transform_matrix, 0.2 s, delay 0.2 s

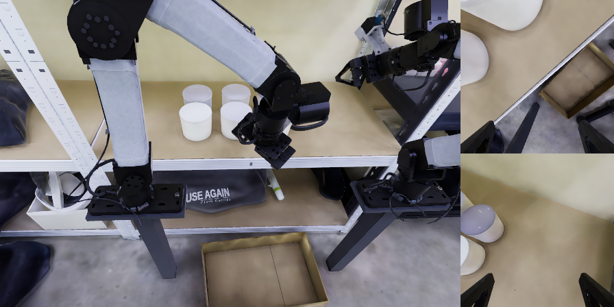R 290 -244 648, 68 34 -64, 44 -90 -2, 93. L 104 26 536, 33 -1 -94, -67 -71 -23, 94. Camera -314 133 970, 69 -6 -72, -5 -100 3
right matrix: 0.586 0.435 0.684 0.290 0.269 -0.900 0.343 -0.244 0.765 -0.017 -0.644 0.648; gripper: 0.093
left matrix: 0.666 -0.667 0.333 0.104 -0.706 -0.708 -0.007 0.026 0.241 -0.230 -0.943 0.536; gripper: 0.094

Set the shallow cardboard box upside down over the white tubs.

right matrix: 0.503 0.538 0.676 0.289 0.320 -0.843 0.433 -0.231 0.802 -0.001 -0.597 0.669; gripper: 0.095
left matrix: 0.605 -0.748 0.271 0.061 -0.787 -0.614 0.063 0.013 0.119 -0.252 -0.960 0.495; gripper: 0.095
